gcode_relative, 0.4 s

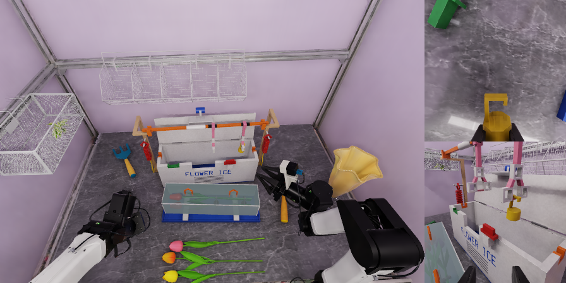R 344 -177 187, 62 78 9, 78 -62 0, 35. L 243 272 52, 45 4 -89, 31 -95 11, 21. Camera -62 11 809, 67 -3 -74, -5 -100 -1

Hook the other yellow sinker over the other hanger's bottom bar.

T1 G91 G1 X0.0 Y0.0 Z0.0 A0.0 B0.0 C0.0 S36.4
T2 G91 G1 X24.0 Y13.1 Z18.6 A7.1 B-12.9 C-5.3 S0.0
